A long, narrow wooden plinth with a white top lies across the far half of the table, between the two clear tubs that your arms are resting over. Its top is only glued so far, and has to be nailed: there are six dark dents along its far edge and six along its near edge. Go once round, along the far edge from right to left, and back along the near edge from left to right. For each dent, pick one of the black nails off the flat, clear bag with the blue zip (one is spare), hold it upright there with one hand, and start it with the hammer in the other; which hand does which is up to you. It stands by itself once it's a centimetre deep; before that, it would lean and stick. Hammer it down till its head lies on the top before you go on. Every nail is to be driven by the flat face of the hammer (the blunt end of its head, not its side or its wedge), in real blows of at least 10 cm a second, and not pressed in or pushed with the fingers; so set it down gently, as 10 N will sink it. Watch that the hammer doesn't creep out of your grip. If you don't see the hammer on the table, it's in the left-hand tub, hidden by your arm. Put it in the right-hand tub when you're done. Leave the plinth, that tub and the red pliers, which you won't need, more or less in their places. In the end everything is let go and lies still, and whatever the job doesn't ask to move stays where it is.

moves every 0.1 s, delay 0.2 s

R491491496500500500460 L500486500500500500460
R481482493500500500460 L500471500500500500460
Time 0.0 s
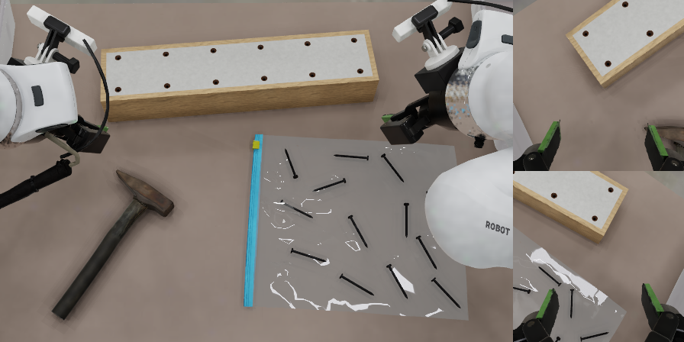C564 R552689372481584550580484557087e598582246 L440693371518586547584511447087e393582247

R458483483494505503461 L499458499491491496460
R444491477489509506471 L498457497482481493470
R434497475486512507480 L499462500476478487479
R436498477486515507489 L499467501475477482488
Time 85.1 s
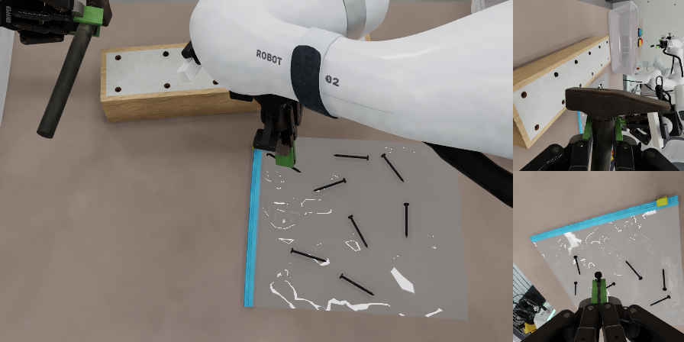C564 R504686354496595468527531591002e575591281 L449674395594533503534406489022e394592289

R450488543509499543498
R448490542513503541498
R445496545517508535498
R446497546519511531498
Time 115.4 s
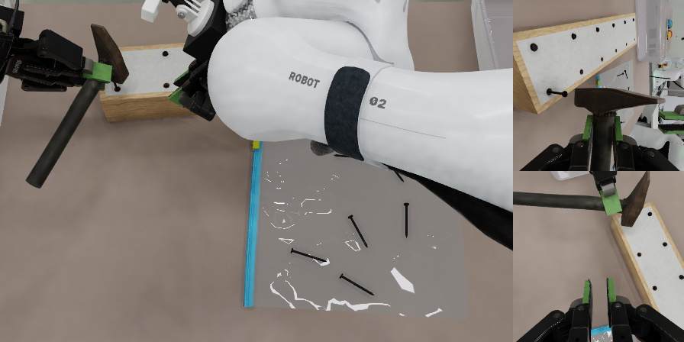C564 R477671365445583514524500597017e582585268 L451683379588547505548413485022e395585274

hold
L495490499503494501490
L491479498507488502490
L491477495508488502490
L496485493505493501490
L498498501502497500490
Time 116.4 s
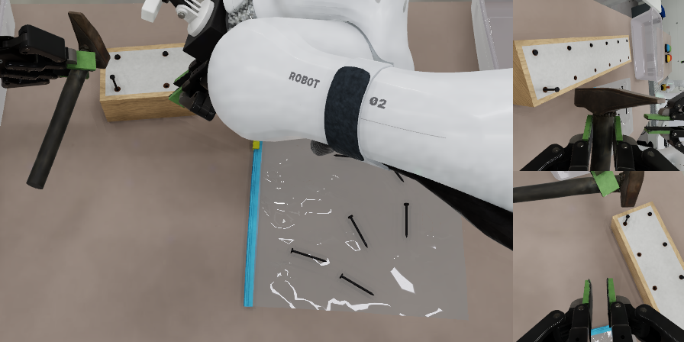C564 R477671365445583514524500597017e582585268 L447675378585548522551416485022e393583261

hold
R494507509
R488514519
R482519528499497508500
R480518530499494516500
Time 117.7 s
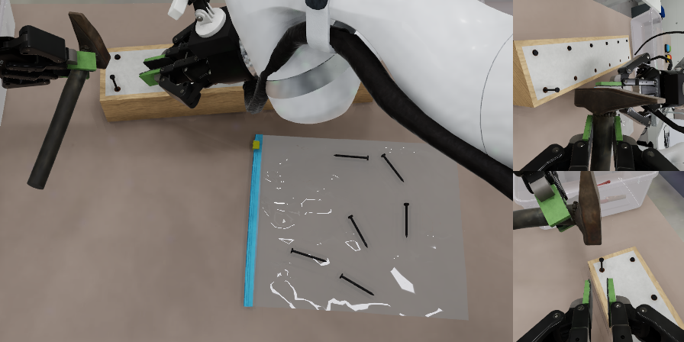C564 R462688384417552519522500597017e571597289 L447675379585548522551416485022e393582260

R494504503 L486504483
R497500502 L495499492
L502499501
hold
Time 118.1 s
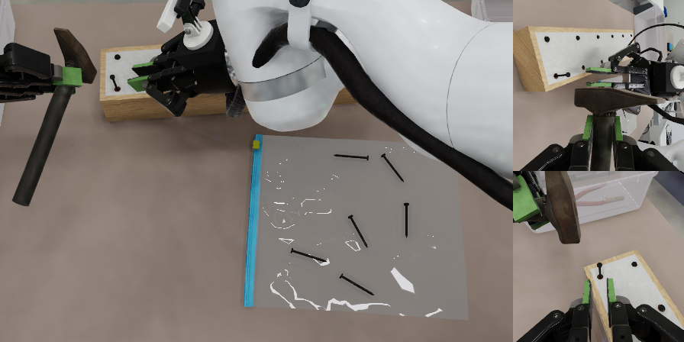C564 R459691384416551520524500597017e568600292 L443676374585548523552416484022e392582258

hold
hold
hold
hold
hold
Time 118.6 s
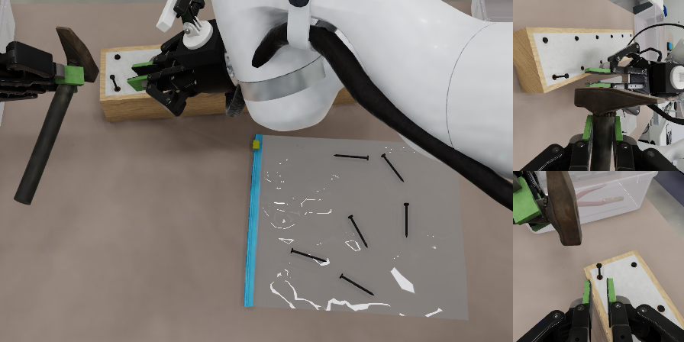C564 R459691385416551520524500597017e568600292 L444677374585548522552416484022e392582258

hold
R497503500
R493507501
R488511503
R485513504
R486511504499500501500
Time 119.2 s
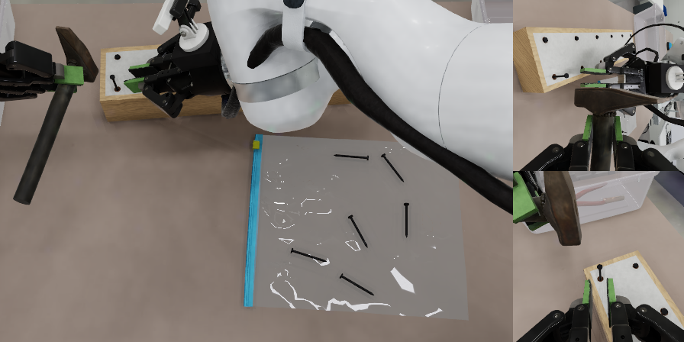C564 R455694385416551520524500597017e566602294 L444677374585548522552416485022e392582258

R488509504
R492504503
R494502502
R497501500500499500483
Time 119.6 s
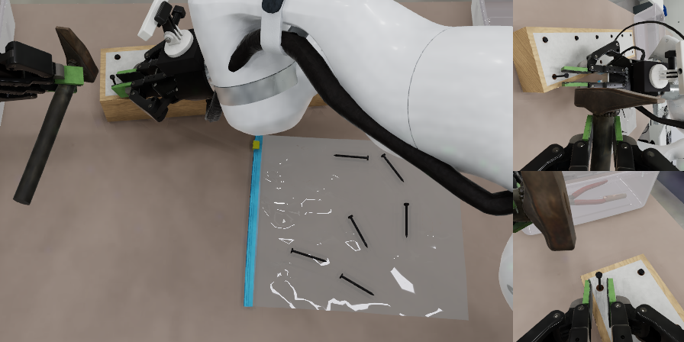C564 R451698387416550520524501597017e564606297 L444677374585548522552416485022e392582258

R499500500500500500483
R500500500500500500486
R500499500500500500495
hold
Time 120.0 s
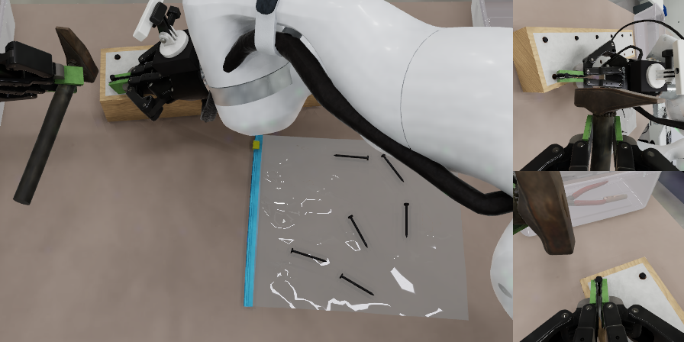C564 R451698387416550520523501597002e563606297 L444677374585548522552416485022e392582258

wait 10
R501500500
R502500499501500499498
hold
R502501499
R502502499
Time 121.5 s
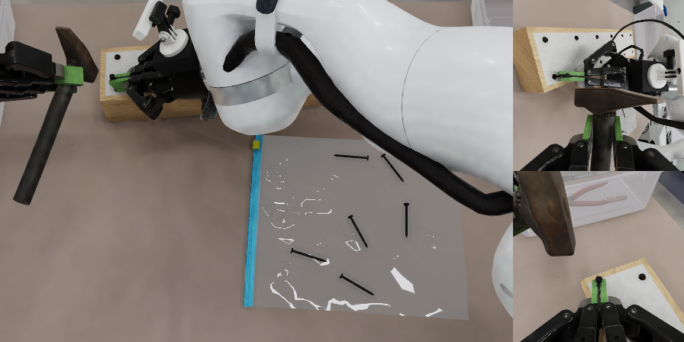C564 R450697387416550520523500597002e563606297 L444677374585548522552416485022e392582258

R502502500
R502502500
R502502500
R502502499
R502502500
R501502500
R501502500
R501502500
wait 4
R501500500500500500515 L520504510501500504490
R501498500500500500515 L541509521502499508490
R500498500500500500514 L537508519501498507490
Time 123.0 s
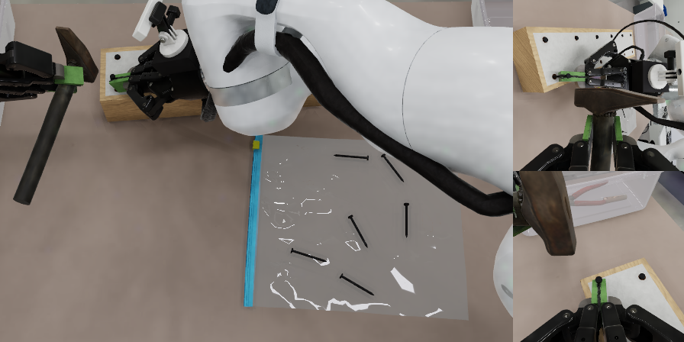C564 R451697387416551520523500597003e563606297 L445677375584549522553417484022e393582259

R496495500500500501505 L513504509
R509489497 L490499501
R523482494 L495498499
R542480478494492499500 L505501500
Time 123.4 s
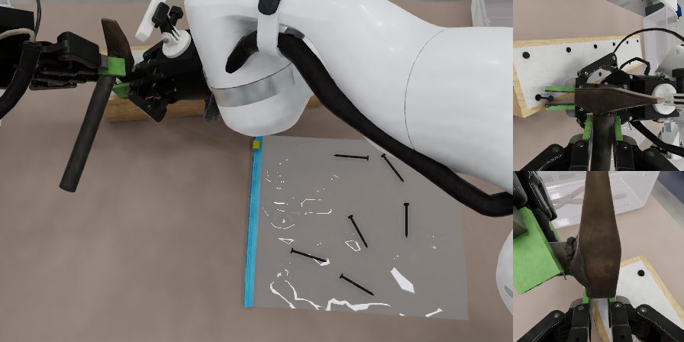C564 R453697386417551520524500597017e566603295 L453679379581554524558420484022e395583262

R550487465488484496500 L502502501
R550500456482479488500 L490519504
R543502457481480483500 L482536506
R534502456481482474500 L494518502
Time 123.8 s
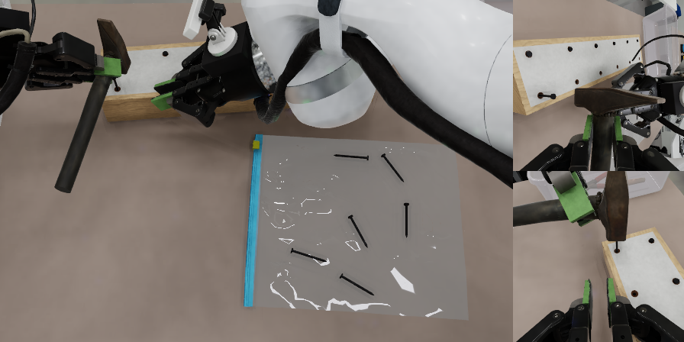C564 R475693371421561492503517598017e575595288 L452683380580555524559421484022e395583263

R535501460483485469500 L515482497
R535498464488490463500 L508493497
R535498465492493460500 L488528501
R534499465500497457500 L494527500
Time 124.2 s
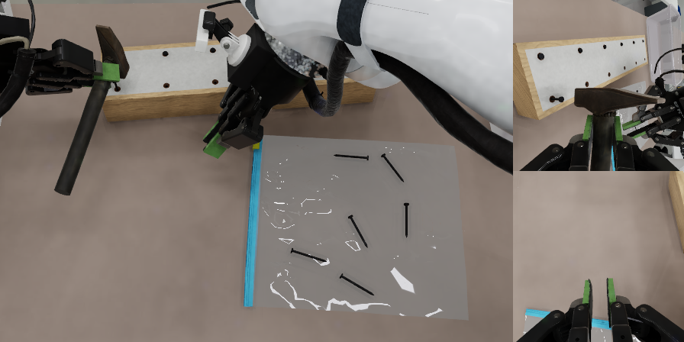C564 R489695355454581464497539592017e577592285 L455681379581554524558420483022e396583266

R534499466504500456500 L523485496
R535503466512503458500 L527472492
R536505465516504460500 L507491494
R530516471518504469500 L475530505
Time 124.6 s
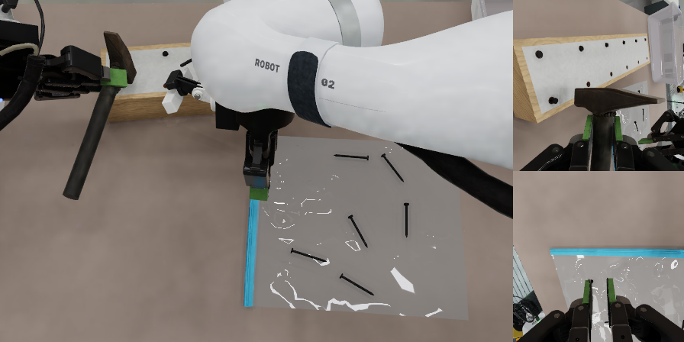C564 R505695339512594467521531593017e574591279 L459682378581554524558420483022e396584268

R523525476517504476500 L466542511
R512525489510502489500 L478510507
R504518495503500497500 L497470500
R500500500500500500500 L500500500500500500490
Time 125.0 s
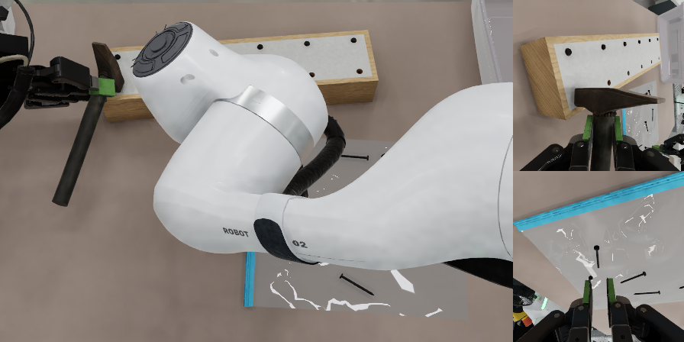C564 R517704328545588485531501595017e572590273 L448693382582552524557419484022e396585271

R500500500 L500500500500500500490
R496500499 L499522499
R495501501 L506494501
R495500502 L502493499
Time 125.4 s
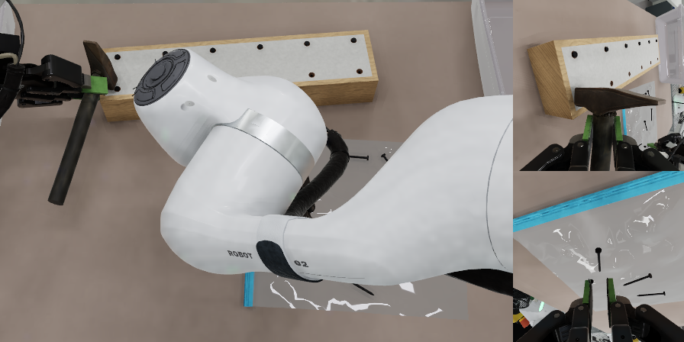C564 R518705327546587484531501595017e571590273 L448693382582553523557419484022e395585271

R495499502 L500501497
R497500501
hold
hold
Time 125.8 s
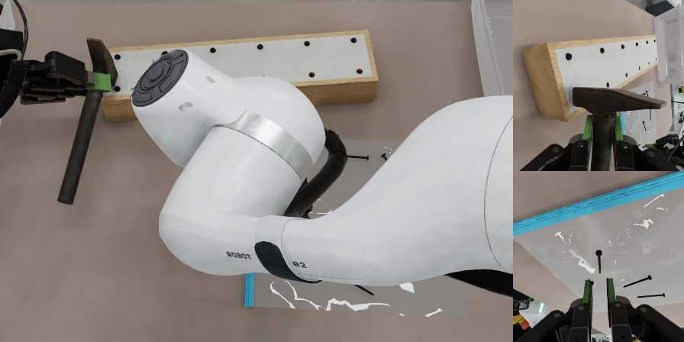C564 R517706328545588485531501595017e571590274 L448691382581553524557420484022e396585271

hold
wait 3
R498500501501500501500 L500484497
R497500502501501502500 L500468494
R498500501 L499472495
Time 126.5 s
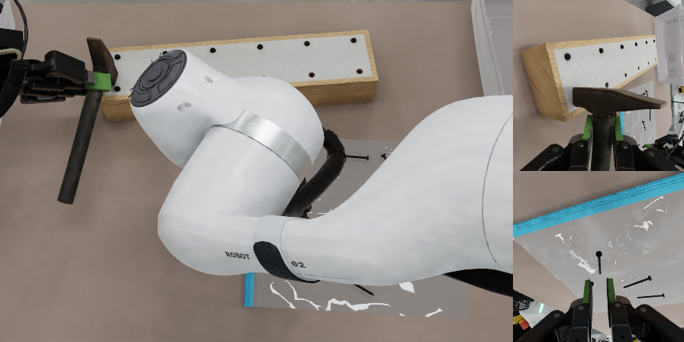C564 R517706328545588485531500595017e571590274 L449690381581554523558420484022e395584269

L499492497
L499508500
L500503503
L500496502
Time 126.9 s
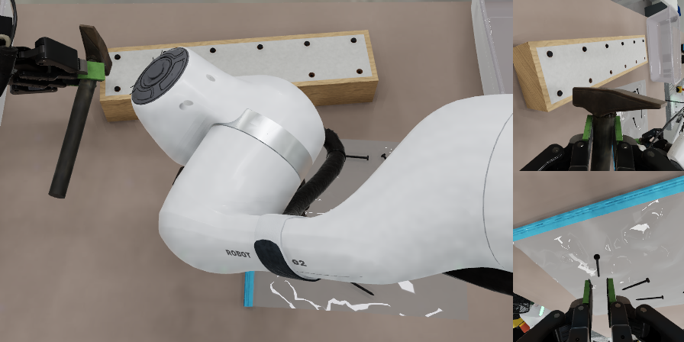C564 R516706328544589485532500595017e571590274 L448684380581554523558420484022e394583264

hold
L500502499
hold
hold
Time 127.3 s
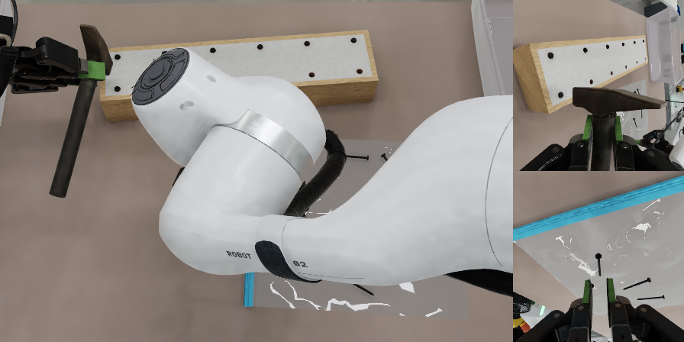C564 R516706328544589485532500595017e571590274 L448683380581554524558420484022e394583264

hold
R502507500
R504515499
R503519500
R500517501
R499509502
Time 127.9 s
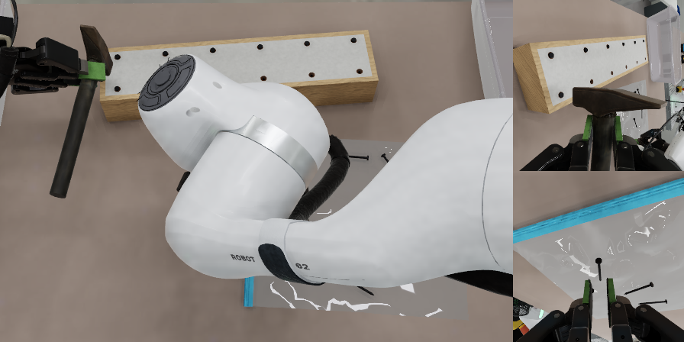C564 R517710327543589485532501595017e571590274 L448683380581553524558420484022e394583265

R500505501
R500502501500499499483
R500502501500499499483
R500501501500500499486
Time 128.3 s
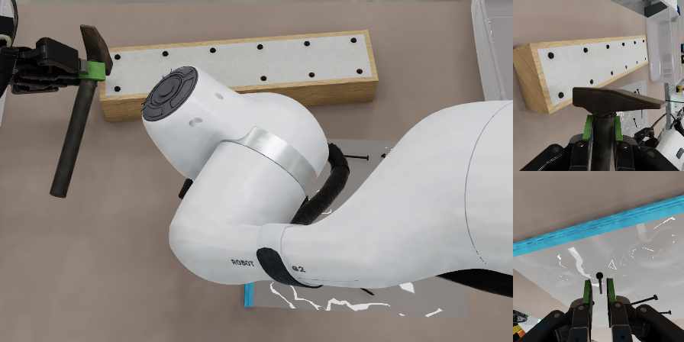C564 R517713328544589485532501595014e569591275 L448683380581553524558420484022e394583265

R500501501500500500495
hold
hold
hold
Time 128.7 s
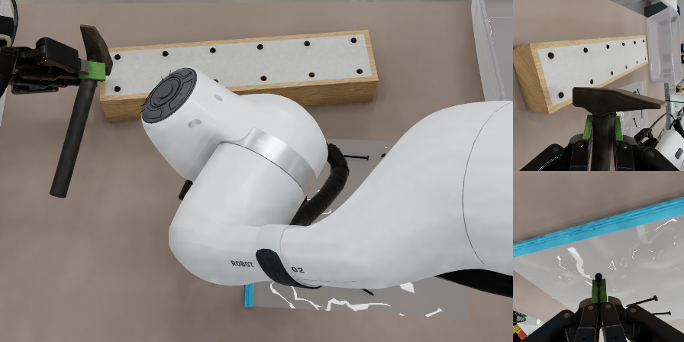C564 R517713328544589485531501595002e570590275 L448683380581553524558420484022e394583265

hold
R499485501
R499470501
R496446504490498513498
R493435506481497527498
R486445525481497538498
R476463535485497539498
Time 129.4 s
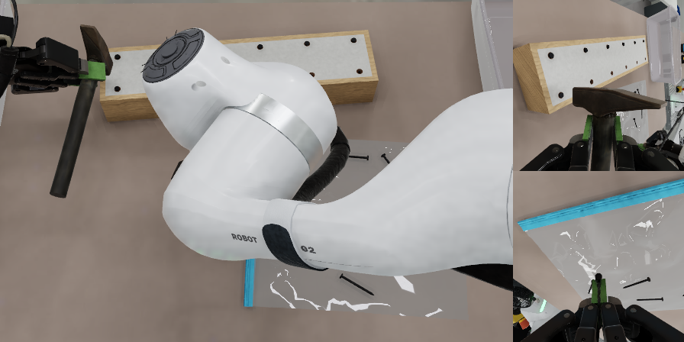C564 R514695330527593475527518595002e575588273 L448683380581553524558420484022e394583265

R463486540492498541498
R463490544496500542498
R465490546505504543498
R463490546509507542498
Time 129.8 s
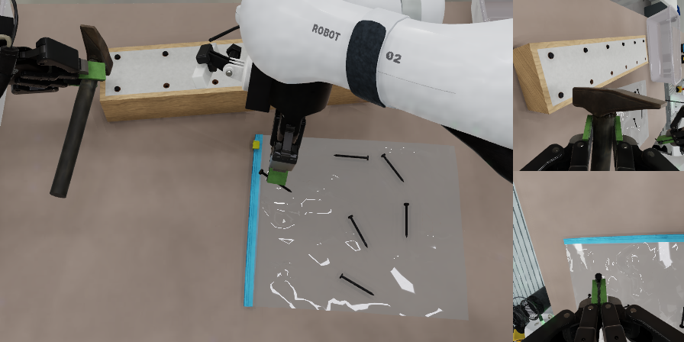C564 R503684348471588463506540592002e582587275 L448683380581553524558420484022e394583265

R460495549516512537498
R459497553520515533498
R457501553521518523498 L506489498500501500490
R456503551519519517498 L513479495499503500490
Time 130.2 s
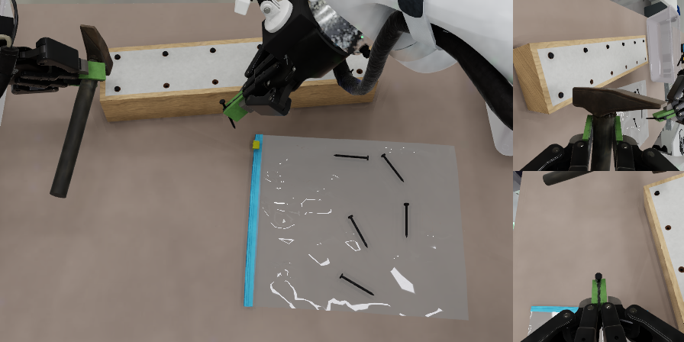C564 R488681370425565489503520598002e581589280 L448683380581553524558420484022e394583264

R460513539514515510498 L524478491497504500490
R465522526509510506498 L528486488496505500490
R478521513504504502498 L522500491497504500490
R485512508 L513505495
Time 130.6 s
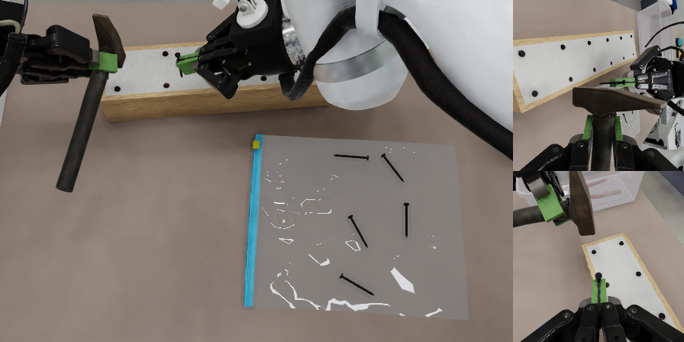C564 R473688386416552518522501598002e575594287 L457676377583553518556419483022e395583262

R494502501 L503505499
R498499500 L502502499
R499498499
R499497499
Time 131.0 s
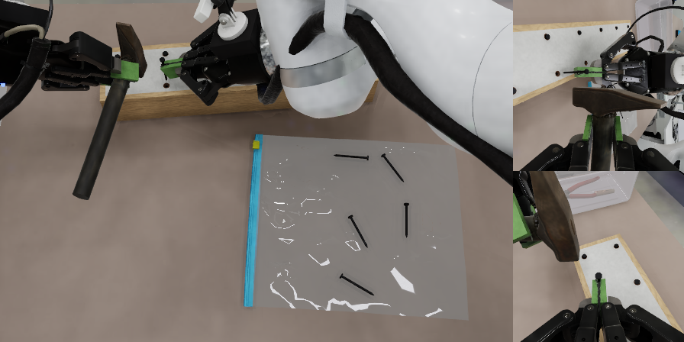C564 R469691388416551520523500597002e571598291 L461677376583554515556419483022e396583262

R499497499
R499497499
hold
hold
hold
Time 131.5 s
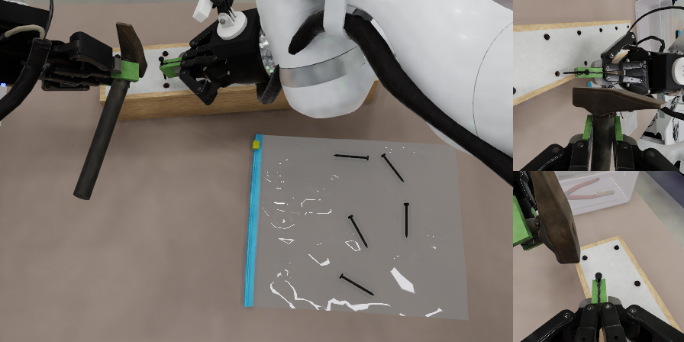C564 R469691388416551520523500597002e571598291 L461677376583554516556419483022e396583262

hold
R500504500 L504498502499500501490
R500508500 L509495505499499501490
R499511500 L519495510
R499510501 L527499513
R499506501 L525504512
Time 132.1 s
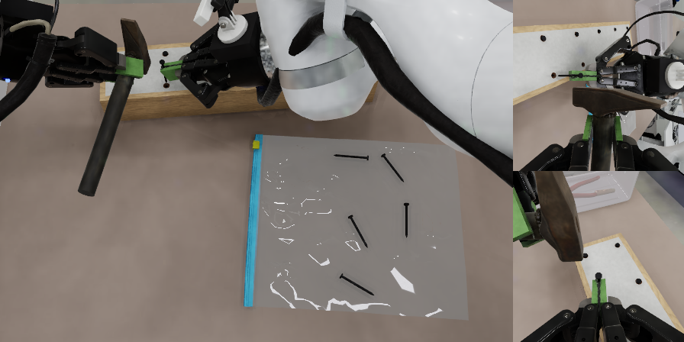C564 R469694388416551520523500597002e571598291 L466675377582555516557419484022e397583264

R499504501 L518506511
R499503501 L506503505
R499503501 L502501503
R499502501
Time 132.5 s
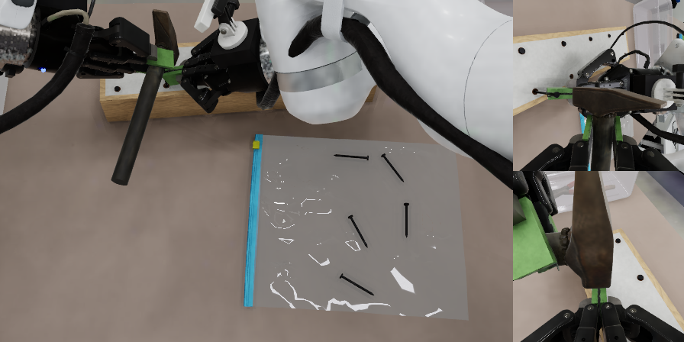C564 R469695388416551520523500597002e570599292 L472677380582555516557419484022e399584267

R499502501
R499502501
hold
hold
hold
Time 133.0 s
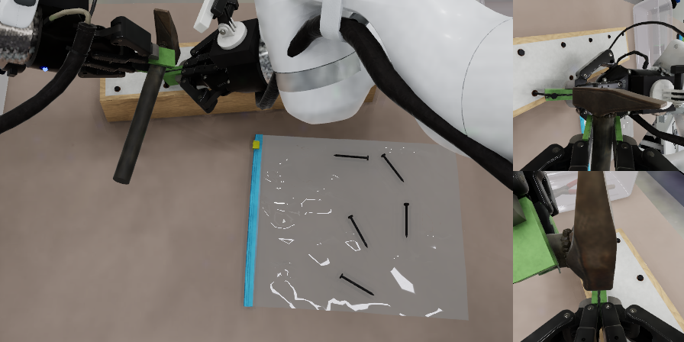C564 R469695388416550520523500597002e570599292 L471677381582555516557419484022e399584269

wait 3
L490515502
R500502500 L480530505
R500503500 L493512501
R500503500 L515480496
L518477494
L506491496
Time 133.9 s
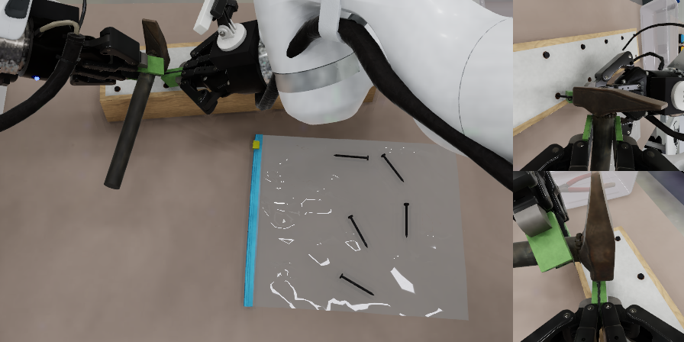C564 R469696388416551520523500597002e570599293 L470680382583554516556419484022e399585271

R500500500 L484523502
R500501500 L478533505
R500502500 L495509501
R500503500 L515479495
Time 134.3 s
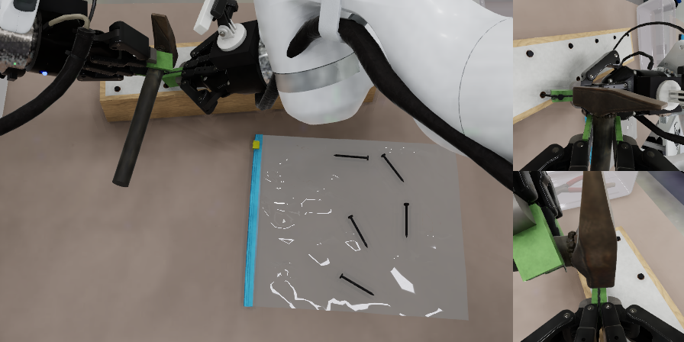C564 R469696388416551520523500597002e570600293 L468683382582555516557419484022e399584269

L517478494
L506492496
L494508500
L498503500
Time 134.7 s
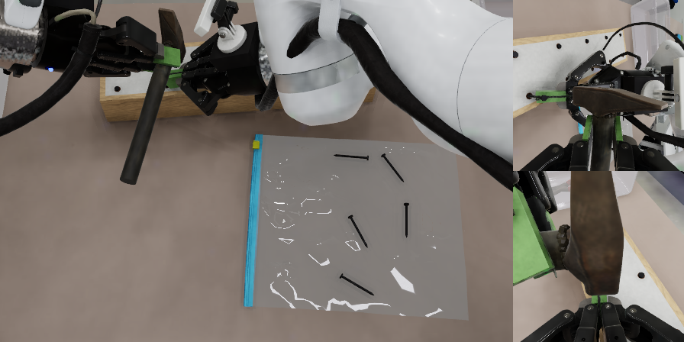C564 R469697388416551520523500597002e570600293 L472678381582554517557419484022e399584268

L502496499
hold
L498502499
hold
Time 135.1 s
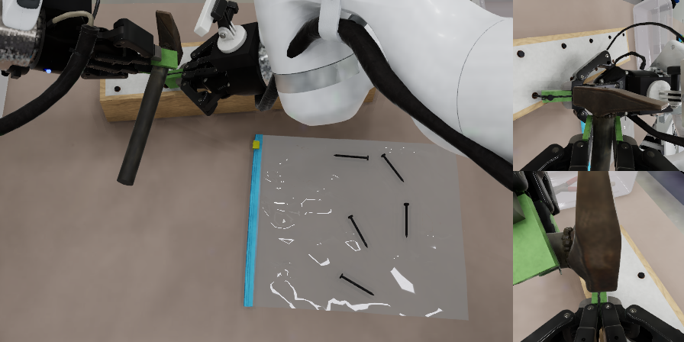C564 R469697388416551520523500597002e570600293 L472678381582554516557419484022e399584269

hold
hold
hold
R500499500500500500516 L501498500
R500498500500500500516 L502496500
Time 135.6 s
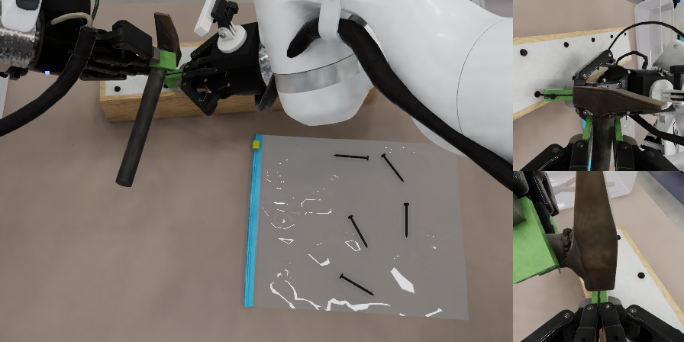C564 R469697388416551520523500597002e570600293 L472678381582555516557419484022e399584268

R500498500500500500514 L502497500
R500496500500500500505 L500499500
R512489497 L500500500
R525482494
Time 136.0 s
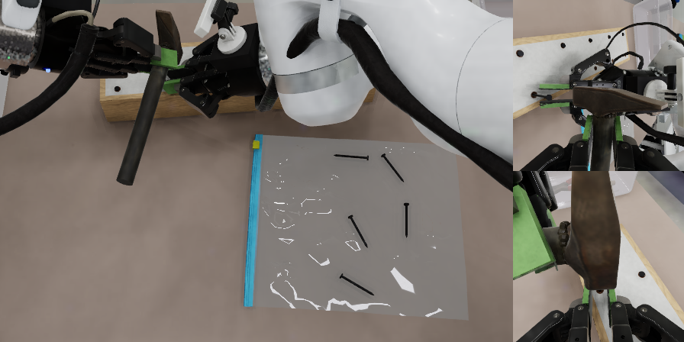C564 R469698388416551520523500597017e571599292 L472677381582554516557419484022e399584268

R541481483492497500500
R547486473483495499500
R544497469477494495500 L491518502
R537502470477495492500 L483536504
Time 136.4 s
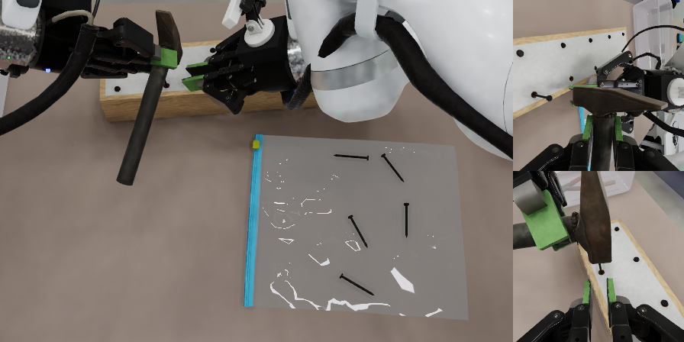C564 R482692382416553512521511597017e577594287 L472677381582555516557419484022e399584269

R529504470477495488500 L494518502
R529503472477497485500 L514482498
R530499474477499482500 L507494498
R528498475478500480500 L488527501
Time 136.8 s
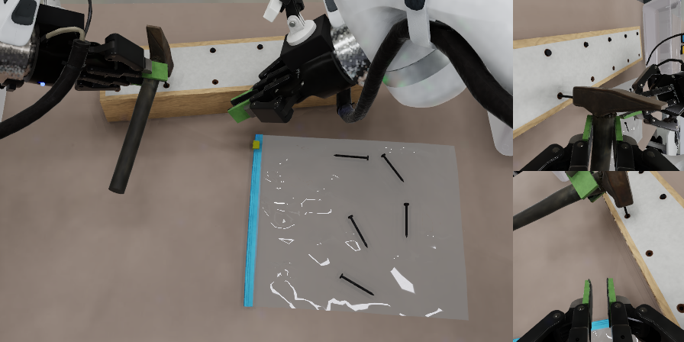C564 R496694370425565487520541589017e582590284 L471682381582554516556419484022e399585274

R528499476480502476500 L489525502
R528499476481503473500 L513485499
R528498475484506471500 L510492498
R529498476486507470500 L489527501
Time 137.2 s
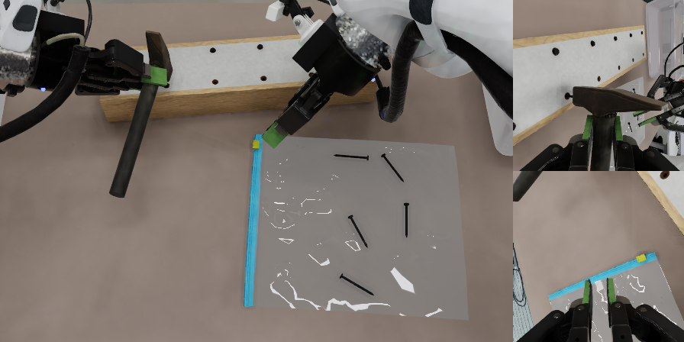C564 R508694360448579467538557573017e583589282 L471684382583554516556419484022e400586275

R531499476490509467500 L493526501
R531500475492510465500 L521485497
R532503474497512464500 L526472493
R535506472499513464500 L508492495
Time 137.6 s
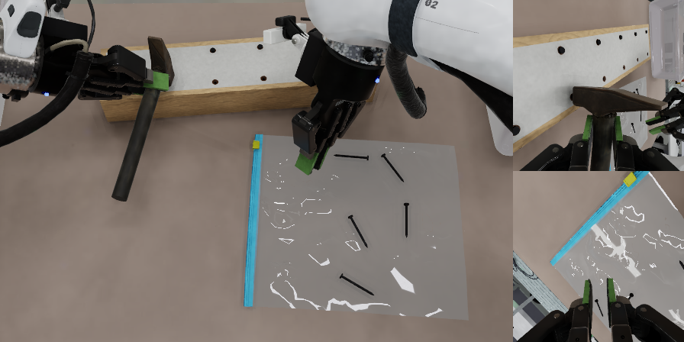C564 R520695349482588456571542556017e582589280 L473686381583554516556419484022e400586275

R531516476502511469500 L476529506
R525524480504509474500 L467541510
R515523489503505486500 L478510507
R508517494501502496500 L495472501
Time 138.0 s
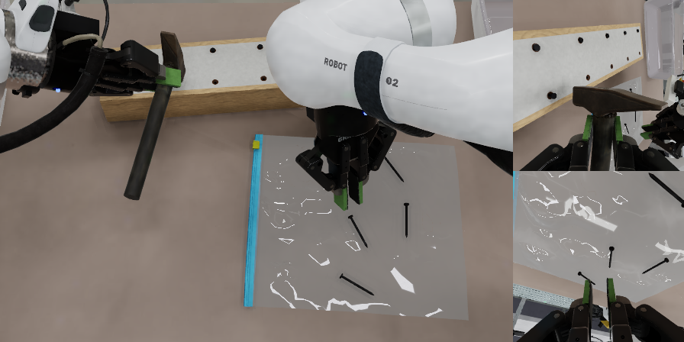C564 R532701339516589457590504542017e580588278 L468692381582555516557420485022e400585272

R504505500 L502466498
R502500500 L500481497
R499498499 L496503499
R499498499 L499502501
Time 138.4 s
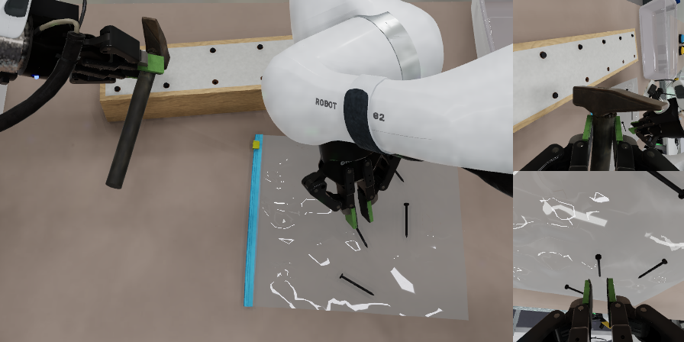C564 R534706337519588457591501541017e579589278 L467682382582555516557419484022e399585271

L501498500
hold
hold
hold
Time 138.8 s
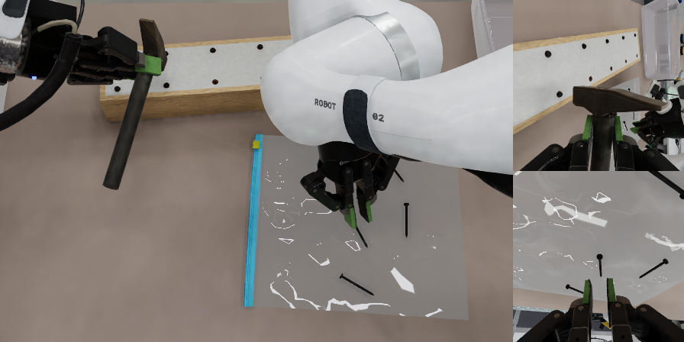C564 R534706337519588457591501541017e579589278 L466683382582555516557419484022e399585271

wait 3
R502508499
R504516498
R502519499
R500517501
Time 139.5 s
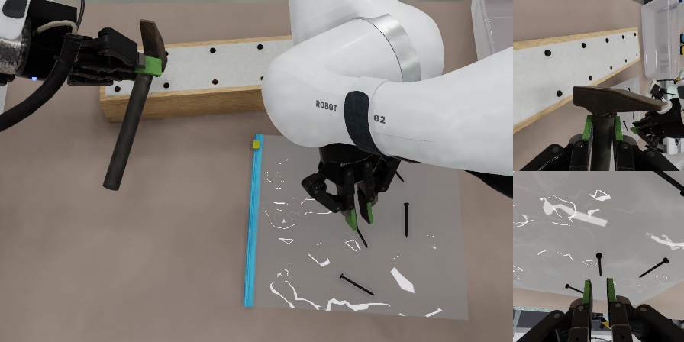C564 R535709336519588457591500541017e579589279 L466683382582555516557419484022e399585271

R499509502
R499506501
R499503501500500500483
R499502501500500500483
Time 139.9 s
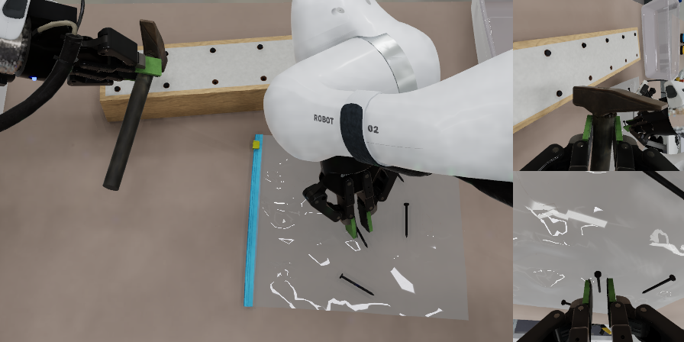C564 R535713337519588457591500541017e578590280 L466683382582555516557419484022e399585271

R499502501500500500486
R499501501501500500495
hold
hold
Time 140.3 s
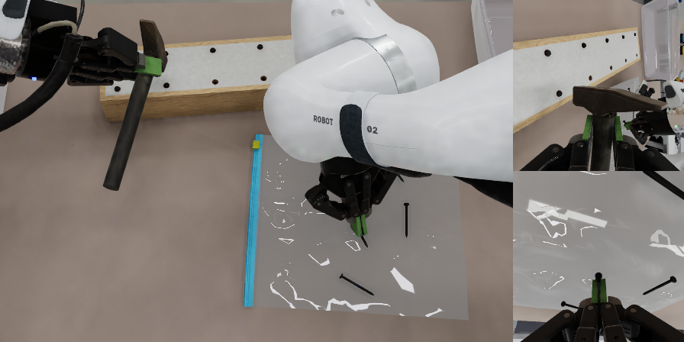C564 R535713337519588457591500541002e578590280 L466683382582555516557419484022e399585271

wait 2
R501487500
R501473500
R498451502497494514498
R495440504495488528498
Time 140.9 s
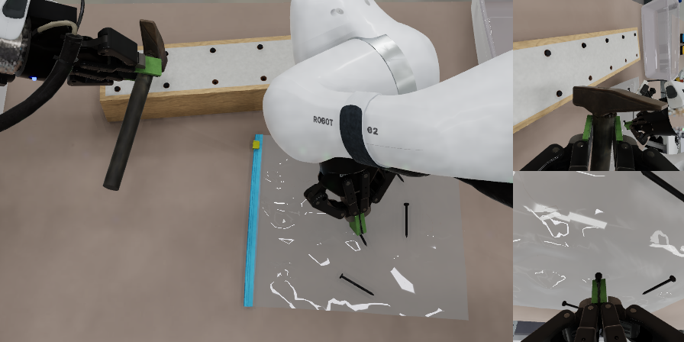C564 R534709337519589458591500541002e580588277 L466683382582555516557419484022e399585271

R489448515497488537498
R483461522501487537498
R471480529506487536498
R470486532509489536498
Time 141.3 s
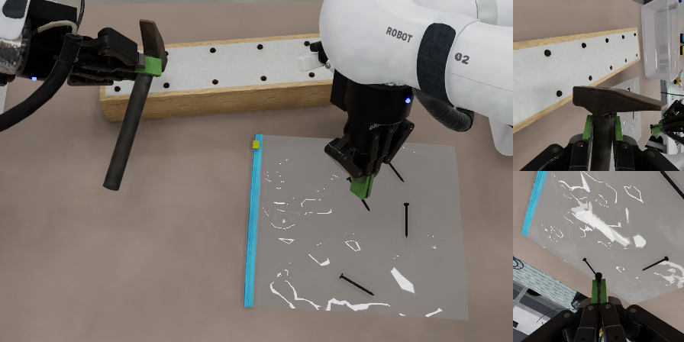C564 R530688343484589458572540557002e588585271 L466683382582555516557419484022e399585271

R469489535514491536498
R470491535517492535498
R468493536522494531498
R467494536525496528498
